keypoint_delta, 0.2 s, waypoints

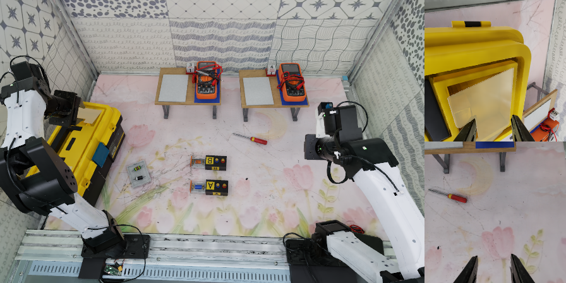R 284 650 391, 2 81 58, 100 -1 -3, 36. L -435 660 525, 9 87 49, 17 -50 85, 38. Camera 863, -1 85 53, 100 2 0

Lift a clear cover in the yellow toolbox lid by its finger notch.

R500500500496500500504500500 L502491500503502495504497503
